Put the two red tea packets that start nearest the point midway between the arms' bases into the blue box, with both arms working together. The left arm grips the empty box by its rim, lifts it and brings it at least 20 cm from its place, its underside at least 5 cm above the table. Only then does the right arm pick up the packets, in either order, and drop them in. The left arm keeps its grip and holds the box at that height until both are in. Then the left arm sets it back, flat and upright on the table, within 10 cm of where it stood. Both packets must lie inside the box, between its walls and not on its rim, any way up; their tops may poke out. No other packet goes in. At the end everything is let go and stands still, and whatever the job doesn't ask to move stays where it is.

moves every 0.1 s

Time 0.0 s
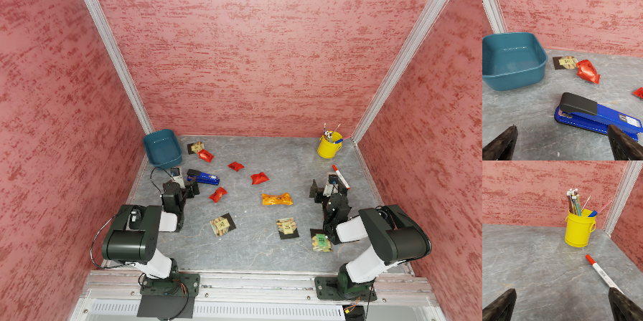C551 R593689375515516597598487487092 L441694380495532595599493507092

L498510497493500499493
L497519494487500498493
L490510498485498497490
L483493506487496495494
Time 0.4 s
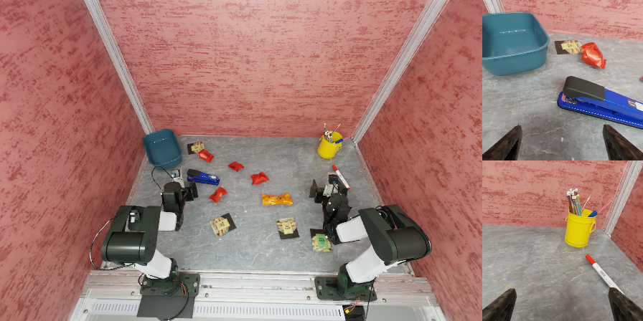C551 R593689375515516597598487487092 L440699379494543590599493509081

L475477515489494494490
L471474517488494493493
L465481518485493491490
L461486517482492490493
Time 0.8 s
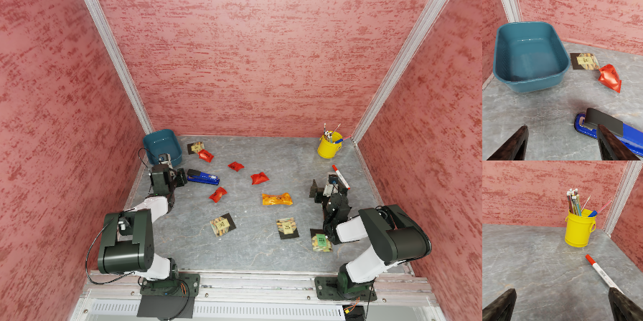C551 R593689375515516597598487487092 L428688387489549586598490519068

L452492523481491489490
L446501528479490488493
L442518530477489488490
L443528528477488487493
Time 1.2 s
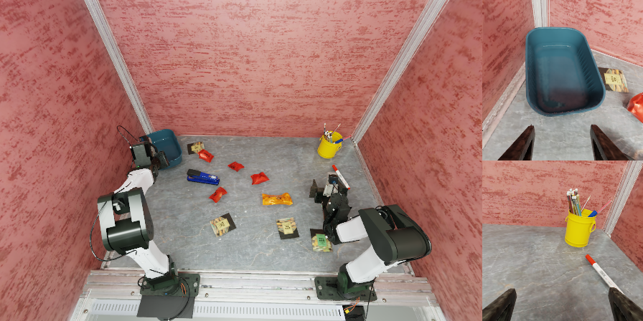C551 R593689375515516597598487487092 L409684401483563576593486533056

L447537528479489488490
L450539529482490489493
L463532522487492492490
L475524515491494493494
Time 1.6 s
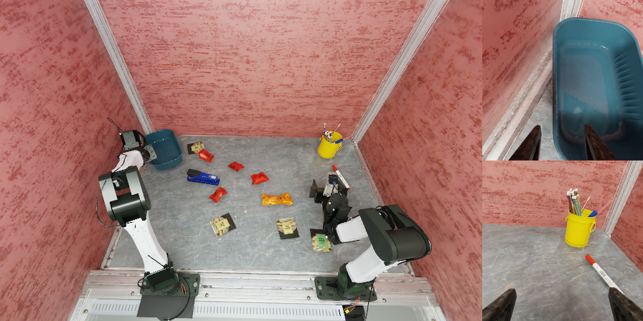C551 R593689375515516597598487487092 L392695412481575563588485545043

L489513505495497495500
L495504502497498497500
L497501499
L498501500
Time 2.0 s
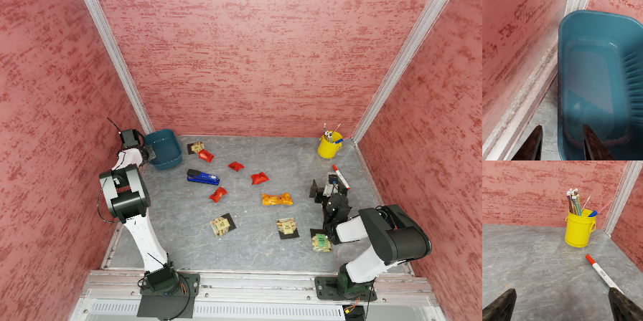C551 R593689375515516597598487487092 L391697412482577561587485546042

L498500500
L497500501
L497500501
L498502500
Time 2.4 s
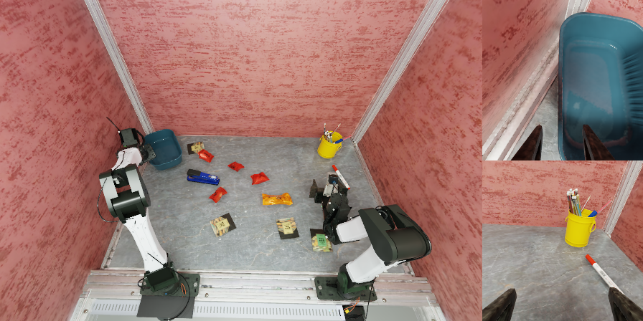C551 R593689375515516597598487487092 L391696413481578560587484547042

L499503499
L501502500
hold
hold
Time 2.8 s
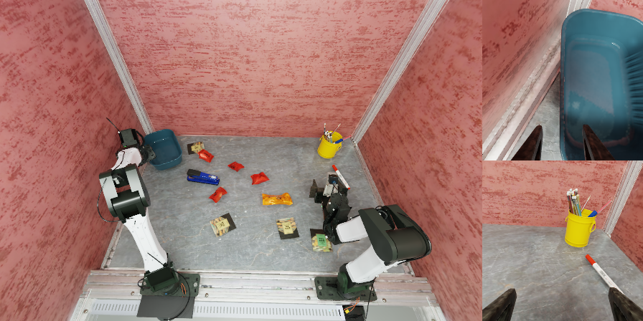C551 R593689375515516597598487487092 L390697413482578560586484548042

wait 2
L499503505502500501500
L497506509
L495516514
L494522518
R489510498494494497491 L494523519
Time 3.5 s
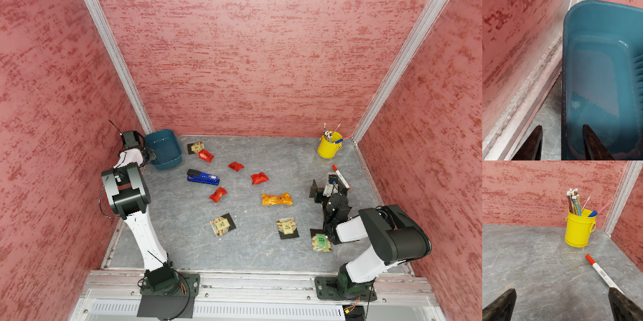C551 R593689375515516597598487487091 L389704415482579559586484548042

R477519496488487494491 L495519519502500501500
R457518495486478491495 L496510517
R438512495487469489500 L497503515503500501500
R425505495488463488500 L498497510503500502489
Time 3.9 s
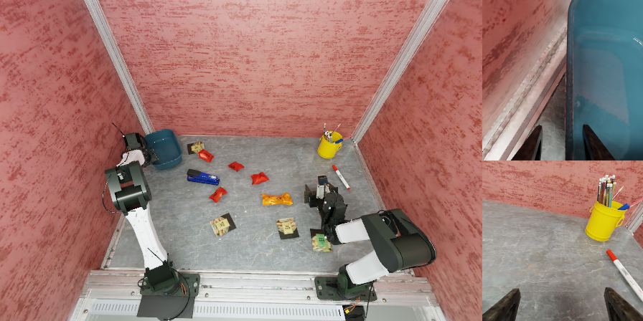C551 R581693374497528596597479509084 L388709419482579558586483548039

R421503495488461488500 L499496507503500502489
R420505493487460487500 L501497505502500501463
R421508491486459487500 L500497504502500501469
R423512488485459486500 L503495498499501500489
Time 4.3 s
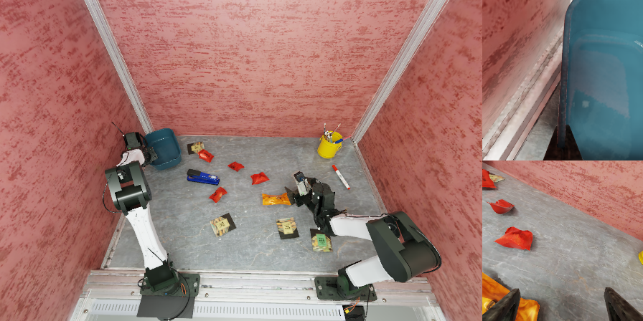C551 R557691374465539585584472547084 L388709420483579559586482548004

R424514486485459486500 L506494492495502499500
R424519483484458486500 L511473490496506499500
R426522480482458485500 L515452489498510500500
R428522479482458485500 L522432479501519501496
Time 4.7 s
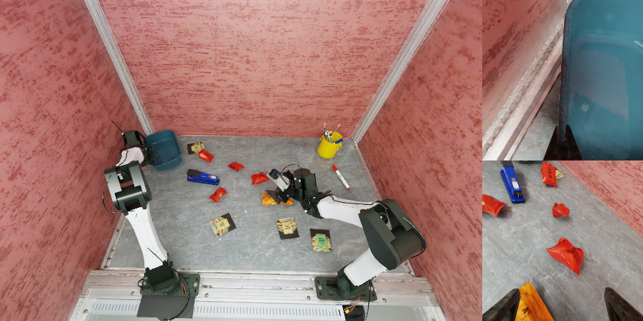C551 R533693374441554561555471579084 L390707417487582555587483546004

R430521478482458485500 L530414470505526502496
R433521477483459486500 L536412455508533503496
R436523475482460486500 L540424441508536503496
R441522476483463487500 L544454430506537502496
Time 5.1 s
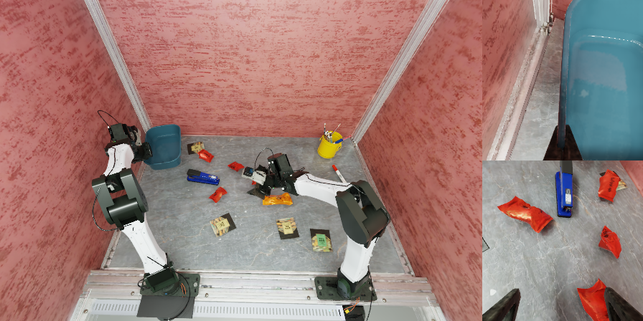C551 R509695375432567529518477596084 L398683404501579562597484520004

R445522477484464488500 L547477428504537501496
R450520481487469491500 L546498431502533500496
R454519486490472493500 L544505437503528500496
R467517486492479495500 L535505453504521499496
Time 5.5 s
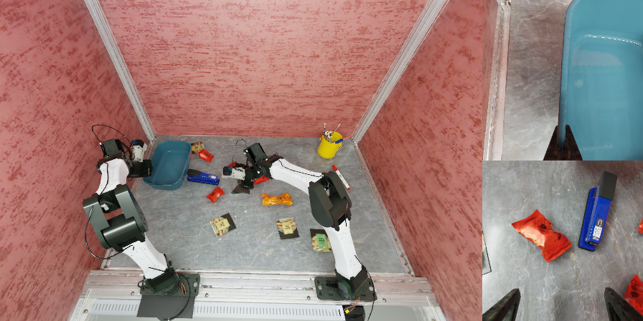C551 R491699377432573506488481598084 L409685382518580557598482493004

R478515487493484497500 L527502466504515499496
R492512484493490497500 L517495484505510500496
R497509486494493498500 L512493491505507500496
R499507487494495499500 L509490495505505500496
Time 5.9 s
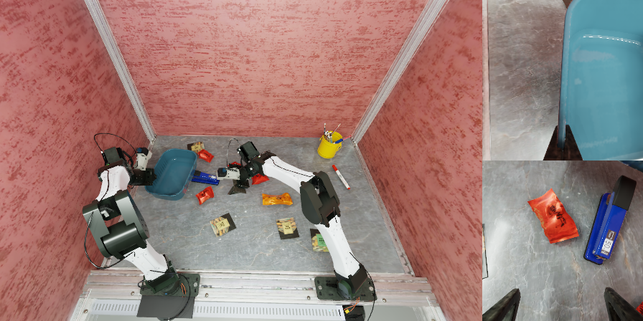C551 R488701376434575499480484597084 L412687377523580555597482486004

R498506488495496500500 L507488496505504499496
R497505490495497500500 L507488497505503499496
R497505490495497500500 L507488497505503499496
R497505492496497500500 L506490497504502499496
